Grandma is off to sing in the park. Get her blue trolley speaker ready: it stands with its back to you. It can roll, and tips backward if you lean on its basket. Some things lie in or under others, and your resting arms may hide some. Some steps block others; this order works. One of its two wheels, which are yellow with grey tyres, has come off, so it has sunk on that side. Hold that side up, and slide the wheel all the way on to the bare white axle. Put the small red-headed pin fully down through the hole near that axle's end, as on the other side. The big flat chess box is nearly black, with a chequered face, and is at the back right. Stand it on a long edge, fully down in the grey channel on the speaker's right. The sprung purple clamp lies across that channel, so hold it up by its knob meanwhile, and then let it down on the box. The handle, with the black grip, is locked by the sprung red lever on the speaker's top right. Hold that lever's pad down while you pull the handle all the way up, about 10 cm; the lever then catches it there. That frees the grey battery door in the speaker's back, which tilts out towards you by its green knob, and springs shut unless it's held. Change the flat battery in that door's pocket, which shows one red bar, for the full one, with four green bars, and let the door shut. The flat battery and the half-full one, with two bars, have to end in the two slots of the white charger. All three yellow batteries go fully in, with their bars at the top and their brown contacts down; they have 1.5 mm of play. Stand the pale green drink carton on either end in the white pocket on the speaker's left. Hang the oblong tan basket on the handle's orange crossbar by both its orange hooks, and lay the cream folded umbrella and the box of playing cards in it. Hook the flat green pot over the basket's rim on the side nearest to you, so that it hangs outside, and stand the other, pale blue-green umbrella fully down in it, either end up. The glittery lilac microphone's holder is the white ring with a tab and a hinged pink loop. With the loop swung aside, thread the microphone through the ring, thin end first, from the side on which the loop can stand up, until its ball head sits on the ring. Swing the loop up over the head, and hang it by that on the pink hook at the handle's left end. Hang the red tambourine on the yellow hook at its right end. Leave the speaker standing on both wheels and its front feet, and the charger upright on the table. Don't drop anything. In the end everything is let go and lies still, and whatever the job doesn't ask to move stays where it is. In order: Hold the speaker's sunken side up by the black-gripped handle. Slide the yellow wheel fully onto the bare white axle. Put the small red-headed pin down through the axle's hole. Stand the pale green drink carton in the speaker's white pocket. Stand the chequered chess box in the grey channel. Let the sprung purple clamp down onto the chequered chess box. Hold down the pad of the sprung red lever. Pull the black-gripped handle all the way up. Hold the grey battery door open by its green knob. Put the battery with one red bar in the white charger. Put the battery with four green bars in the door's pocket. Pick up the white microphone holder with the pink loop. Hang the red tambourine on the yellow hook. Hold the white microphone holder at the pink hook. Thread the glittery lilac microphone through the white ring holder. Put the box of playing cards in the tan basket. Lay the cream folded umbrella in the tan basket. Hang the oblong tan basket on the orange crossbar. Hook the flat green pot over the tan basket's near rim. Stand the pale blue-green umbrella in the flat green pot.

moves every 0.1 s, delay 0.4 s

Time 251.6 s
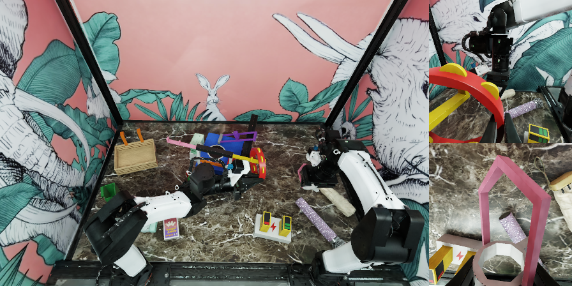C551 R590684351492599507600508496053 L539654340599493513513505401008

L499525499497500503493
L499526498497500503493
L499525498497500503493
L499522499497499503493
L499519499497499503493
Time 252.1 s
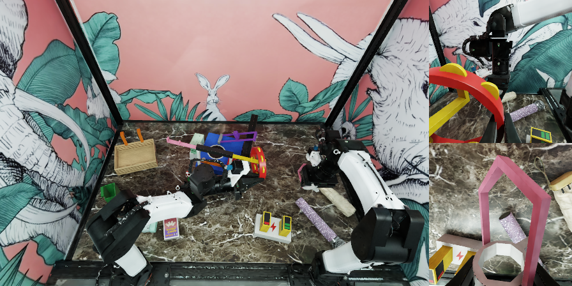C551 R590684351492599507600508496053 L539654340599491512513506401008

L498517499497499503493
L498517499497500503493
L498517499497500503493
L499515500497500503493
L500510500
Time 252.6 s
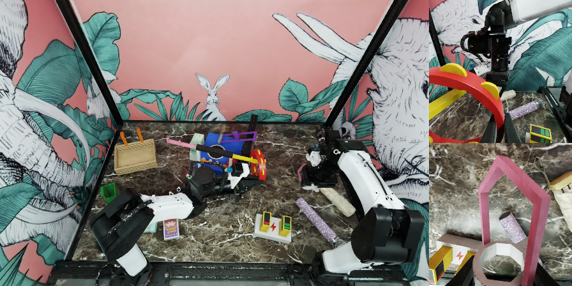C551 R590684351492599507600508496053 L539656340599491512513507401008

L500504501
L500502500
L500502500
L500502500
L500502500
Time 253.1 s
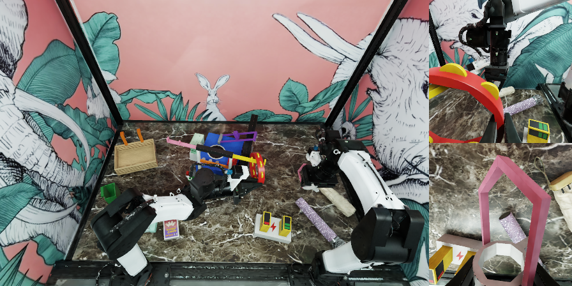C551 R590684351492599507600508496053 L539660340599493512513505401008

L500502500
L500502500
L500502500
L500502500
L500502500
L500502500
R493499495503493502490 L500502500499500500533
R487498490506486503490 L500502500499500500533
R481497486509479504490 L500502500499500500524
R478492486512475504490
R476491488514473504490 L486500499
R476492489513473504490 L471501497
R478493490512474503490 L459499496502499500500
R479493491512475503490 L453490497506499500500
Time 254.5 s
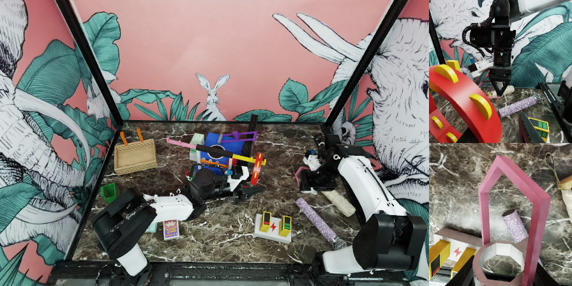C551 R586685346489599510599510510053 L538661340599494512512504401039

R483494493511479502490 L460482496509500499500
R482494491511478502490 L464484498514500503500
R480493489511476501490 L466489500518500507500
R477492487512474501490 L467489496522501510500
R476491486512473500490 L469489490525503511500
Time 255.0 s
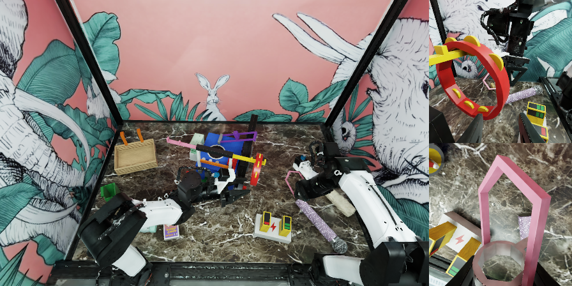C551 R579684341482597518591510541053 L523663340598496517517506402039

R477491486512473500490 L474491482526506511500
R477492486512473500490 L476494480526507511500
R477492485512473500490 L478498479525507510500
R475491485512473500490 L478499478525507510500
R474490486512473500490 L478503477526508510500
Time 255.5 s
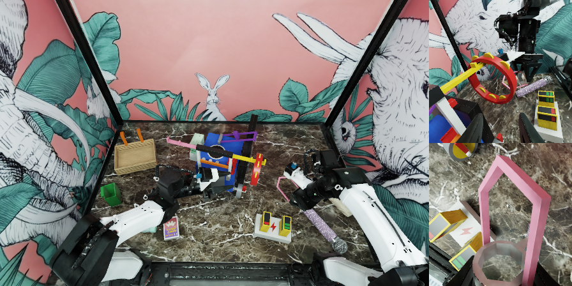C551 R572683336477595522576503565053 L512657341598499518518531407039

R474490486511473501490 L478508477526508510500
R474491487510473501490 L480514474525509509500
R473491487510474502490 L481518471525511509500
R470490487510473504490 L484519469525512508500
R469489488510473505490 L485517468525513506500
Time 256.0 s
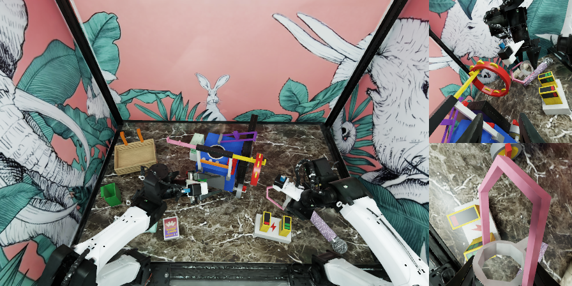C551 R563680330471592525550493586053 L503655336599505514508561421039

R468488489509473506490 L487518468524514505500
R466487490509473506490 L488517468524514505500
R464485491509473507490 L492511476517511503500
R463483493509473508490 L494506482510508501500
R461480495509473509490 L496503488504505500500
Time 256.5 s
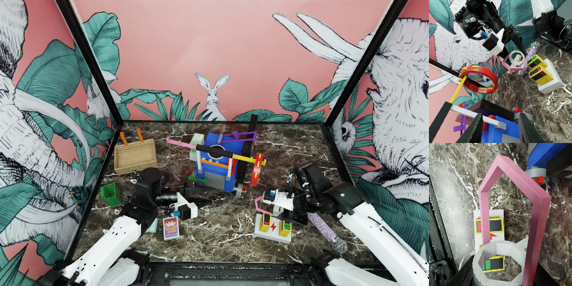C551 R553678324462590521520485597053 L496662327599511506494582444039

R460478496510473510490 L497501491501503500500
R459477495510472510490 L498499492
R460477495510472510490 L498498493
R460476495510472510490 L498498495
R461476494510473511490 L499499497
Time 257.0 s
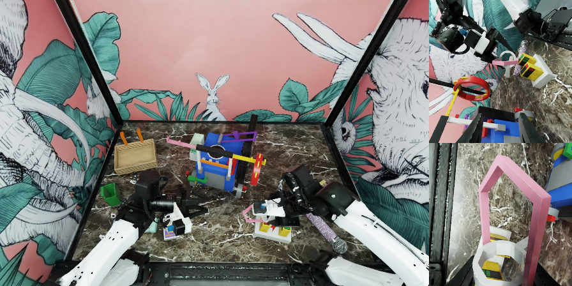C551 R540676320452587512485478597053 L495665323599514501488589457039

R470480495508480509490
R473481495507481509490
R475481495507482509490
R474481495507482509490
R479483496505486508490
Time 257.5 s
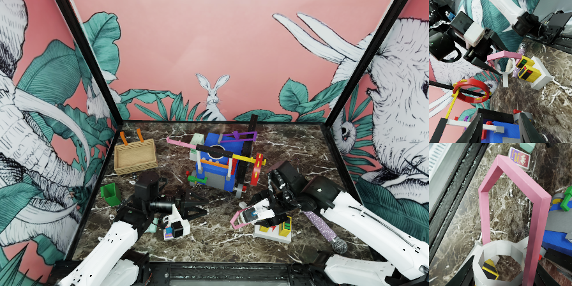C551 R528672319444583504461470587053 L494665321599514499487589457039

R481484496505488507490
R483485496504489507490
R483485495504489506490
R484486496504490506490
R484486496504490506490
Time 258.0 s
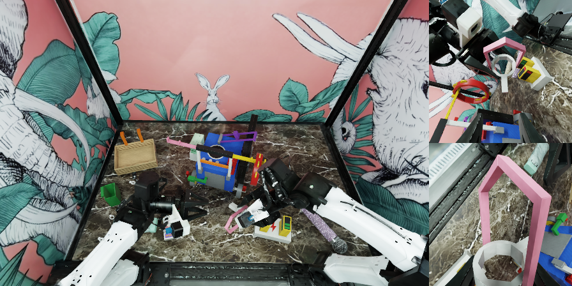C551 R522669318441581499449464578053 L494665321599514499487589457039

R484486496504490506490
R486486497503492506490
R489487497502494506490
R492489497502495505490
R492489497501496505490
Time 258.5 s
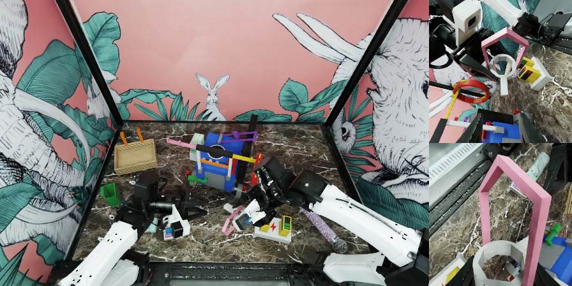C551 R519668317440580496443460572053 L494665321599514499487589457039

R492489498501496505490
R492489498501497505490
R494491498501497504490
R496495498500498503490
R498498499
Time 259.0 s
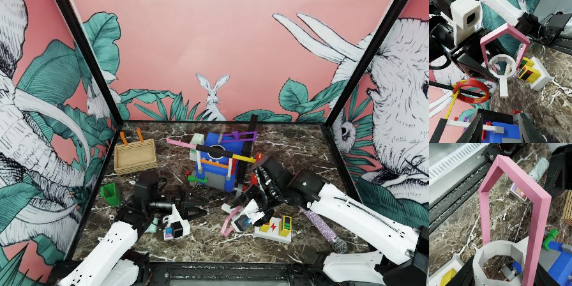C551 R518667317439579495441459569053 L494665321599514499487589457039

hold
hold
hold
hold
L510501501501500499492
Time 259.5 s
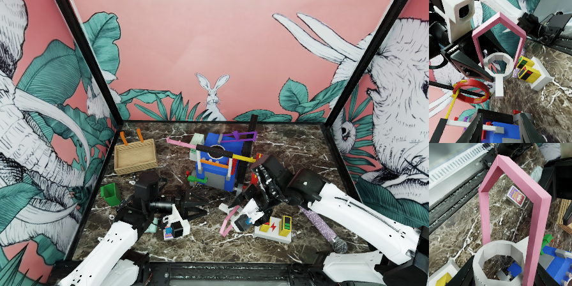C551 R516665316436576493441456568053 L494665321599513499487589457039

L519502501501500498492
L519504502500500498495
L518507505
L515505507500497499500
L516505505500497499500
L512506505499497499500
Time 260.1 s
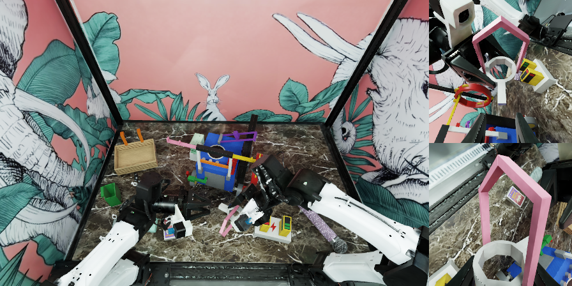C551 R516665316436576493441456567053 L498664320599512496488590458032

L510506505499497500500
L509506504499497500500
L510507503
L510508503
L509509503498498501500
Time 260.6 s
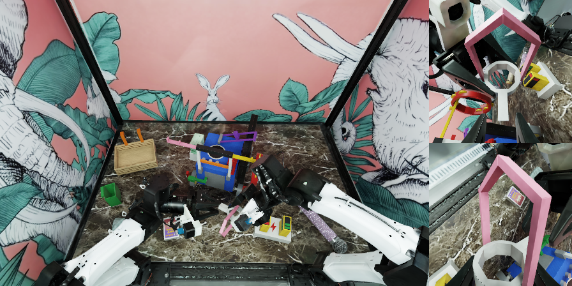C551 R516665316436576493441456567053 L504664321599510497490591459032

L505508503
L503507503
L501507502
L501507502
L501508501
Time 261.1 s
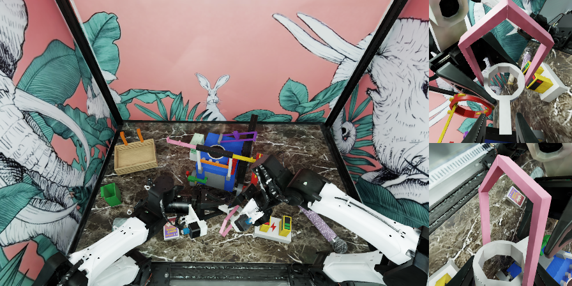C551 R516665316436576493441456567053 L507664321600509497490591459032

L501508501
L501507501
L500505500
hold
hold
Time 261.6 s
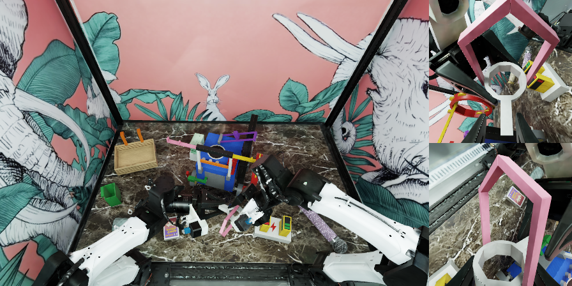C551 R516665316436576493441456567053 L507665322600510499491591459032

hold
hold
hold
L500499500501500500468
L500499500501500500468
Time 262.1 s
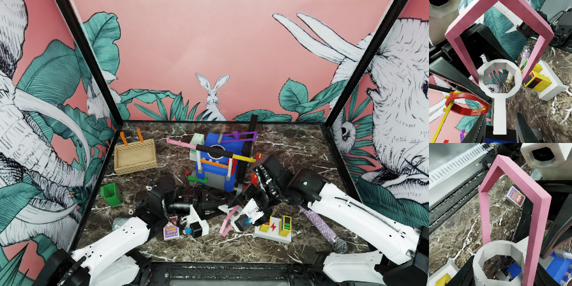C551 R516665316436576493441456567053 L507666322599510499490590457032

L500500500501500500487
L500499500501500500490
L500499500501500500490
L500499500501500500490
hold
hold
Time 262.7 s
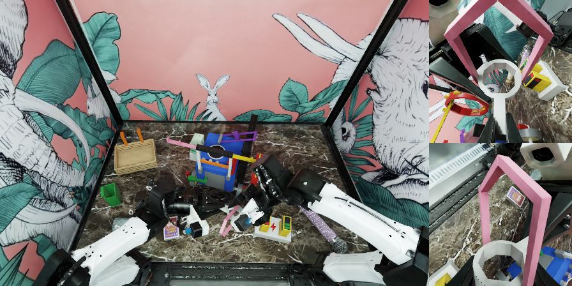C551 R516665316436576493441456567053 L507666322599511499490590458011

hold
hold
R500500500500500499518
R500500500500500499518
R501500500500500499513
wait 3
R510489502
R519477503
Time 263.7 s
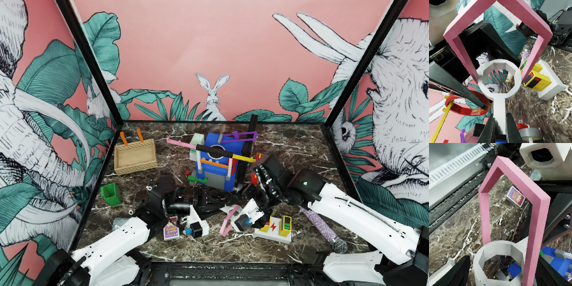C551 R516665316436576493441456567070 L507667322599511499490590458011

R517476502
R524478499497504501500
R531482494492507500500
R533487492487513500500
R530491491485516500500
R525498488483518500500
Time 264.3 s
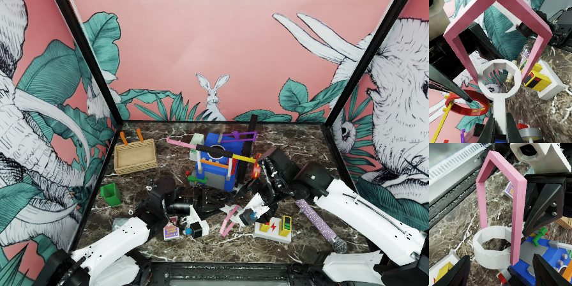C551 R520660319437578496442456569070 L507667322599511499490590458011

R523503488481520500500
R522507489480522500500 L494501499494496503490
R521507490479523500500 L489502498489492507490
R520506490480523500500 L484504498485488510490
R519505491480523501500 L482508501480485513490
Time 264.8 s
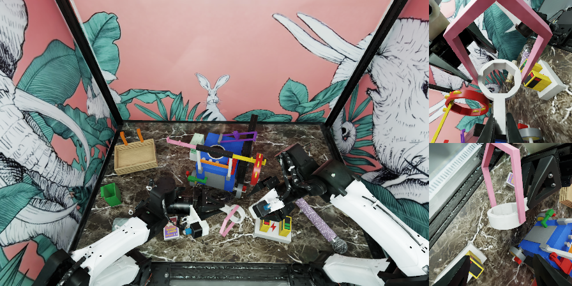C551 R533658319438579499459470586070 L507667322599511499490590458011

R518505491480524501500 L481516503476484515490
R518505491481524501500 L480520502474483516490
R517505491481524501500 L479521501474483517490
R516505491481524502500 L478520501474482516490
R516505492481524502500 L477519501475482516490
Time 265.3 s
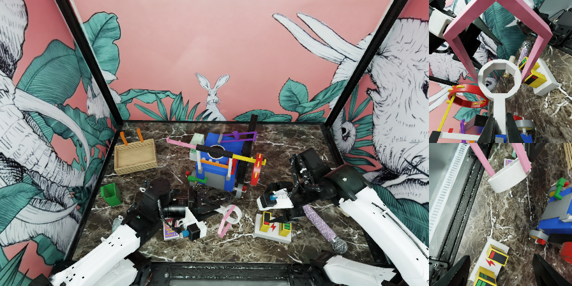C551 R541661318440580501484487598070 L502664320598519508488585448011

R515506492482524502500 L477519500475482516490
R515505493482525502500 L476518500475482516490
R515505492483525502500 L476517499476482515490
R515505493483525503500 L475517498477482515490
R515506493484525503500 L475517498477482515490
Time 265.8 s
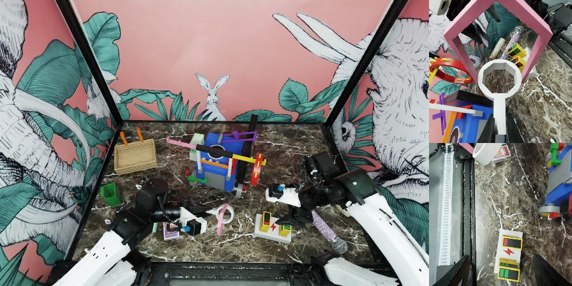C551 R549664318441581504515506599070 L495667319590539518486567427011

R515506494484525503500 L475515498477482515490
R514506494484525503500 L476515498477482515490
R514506494485525503500 L476515498477481515490
R514507493485525503500 L475517497476481515490
R514507493486525503500 L475515496477481515490
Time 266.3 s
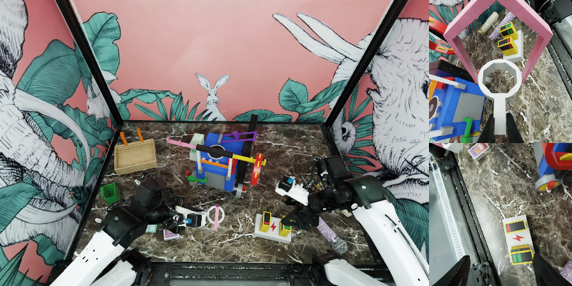C551 R557667318444582509548524584070 L487669317577560523493545411011

R515508493486526502500 L475514496478482514490
R515508494486526502500 L475513496478482514490
R515509494486526502500 L474512495478482514490
R516510494487526501500 L475511494478482514490
R517511494487526501500 L476511493479483514490
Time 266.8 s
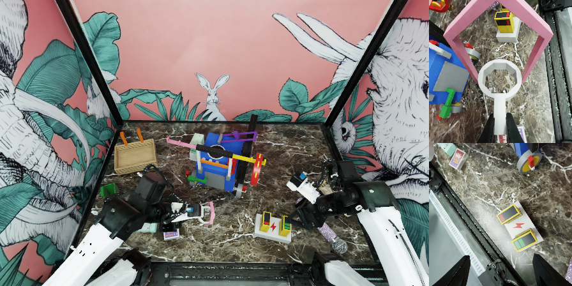C551 R563669317446583514570534563070 L480672317562576520504523403011

R517511494487527501500 L482510494484487511490
R517511494487527501500 L487508495489491507490
R516511493488526501500 L492506496493495504490
R516511493488526502500 L495504498496496502490
R515511493489527502500 L497503499497497502490
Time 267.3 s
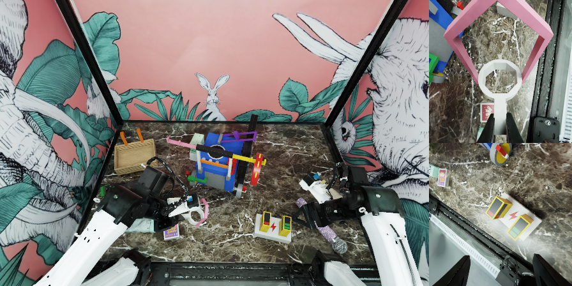C551 R570672317450584520585543531070 L473674316546588513519504402012

R515511493489527502500 L497502500497497501490
R515510494489526502500 L498502500497498501490
R515509494489527502500
R515509495489527503500
R515510494489527503500
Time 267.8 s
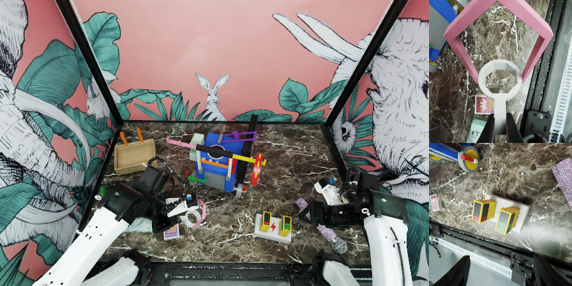C551 R577676316457587525588546492070 L471675315543590510523500403012

R515510494489527503500
R515509494490527503500
R514509494490527504500
R515509495490527504500
R515508495491527504500
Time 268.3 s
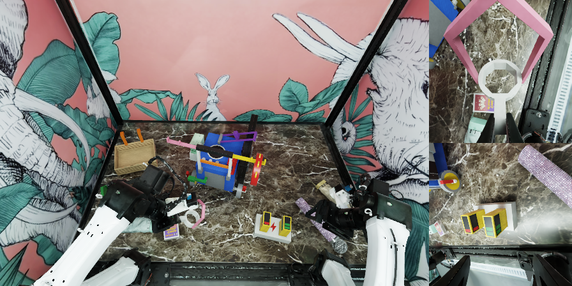C551 R584678315463589529578546458070 L471675315542590509524499403012

R515508496491527505500
R515508496491527505500
R515508496492527505500
R516508497492527505500
R517508497492528505500
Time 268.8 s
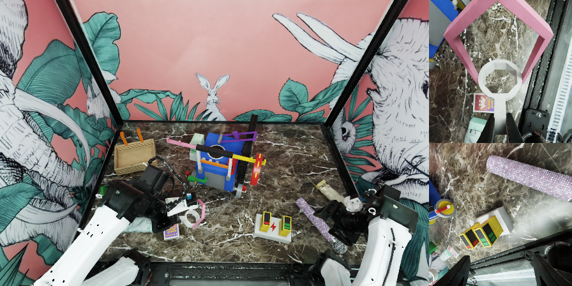C551 R590680314469590532559544432070 L471675315542590509524499403012

R518508497493528505500
R519509497493528505500
R519509496493528505500
R518510496493527505500
R518510495494527505500
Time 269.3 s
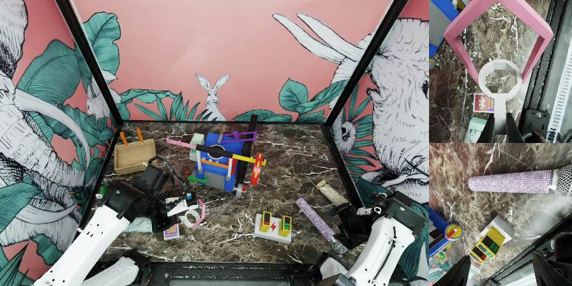C551 R596682313474591534529540413070 L471675315542590509524499403012

R518511493494528505500
R518511492494528506500
R517512492495528506500
R517513491495527506500
R516514490495527505500
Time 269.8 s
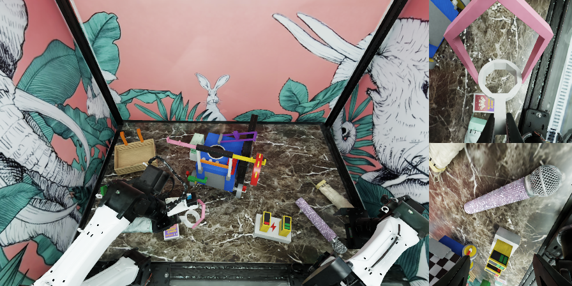C551 R604685311481592535491534406070 L471675315542590509524499403012

R515515489495527505500
R514515488495528505500
R513516486495528506500
R513517485495528506500
R511517485496526506500
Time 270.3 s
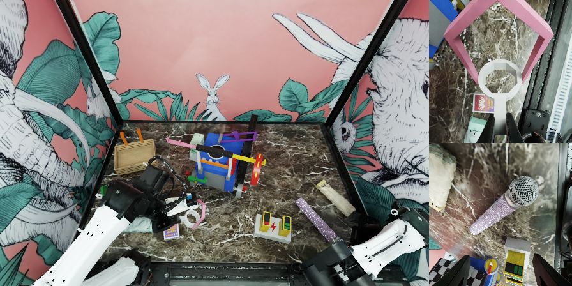C551 R610689308485592536457527414070 L471675315542590509524499403012

R508516487496523505500
R506513489496519504500
R504510492497513503500
R503508493497511502500
R502509492498511502500
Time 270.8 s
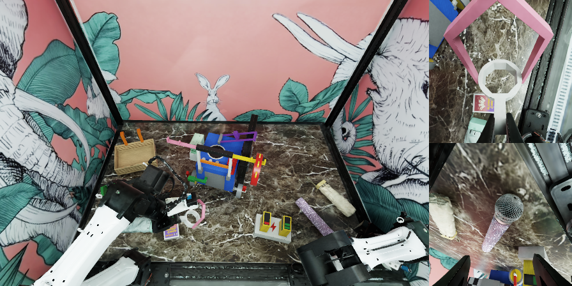C551 R614694303490592537431520430070 L471675315542590509524499403012

R501510491498512503500
R501510491497512503500
R501509492497511503500
R501507494498508502500
R500506495498506502500
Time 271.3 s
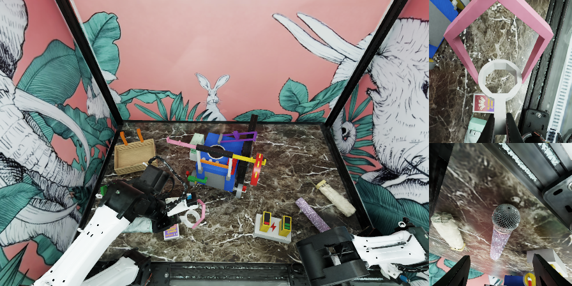C551 R616697301493593537421517441070 L471675315542590509524499403012

R499504496498503501500
R498504497498502501500
R497504497
R497504497
R498503498
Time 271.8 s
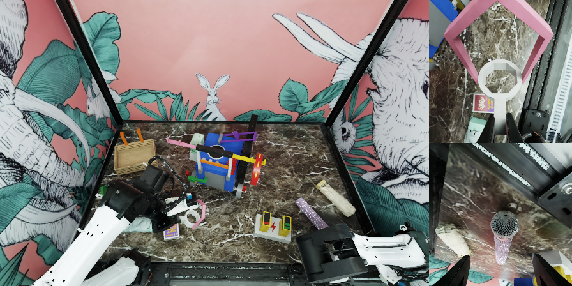C551 R617698300495593537416516448070 L471675315542590509524499403012

R499501498
hold
hold
hold
hold
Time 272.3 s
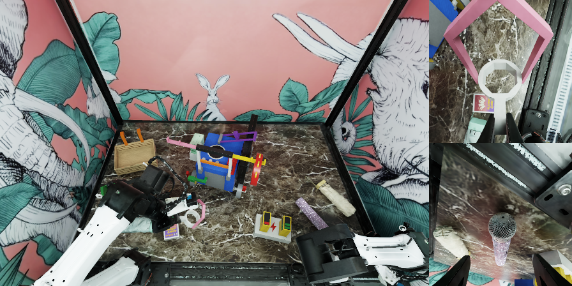C551 R616699299494593535415514449070 L471675315542590509524499403012

hold
R498508504 L494497509502493499490
R498508504 L494497509502493499490
R499506503 L496497507503494499490
R502501503 L500498502502498499490
R503499502 L500498501
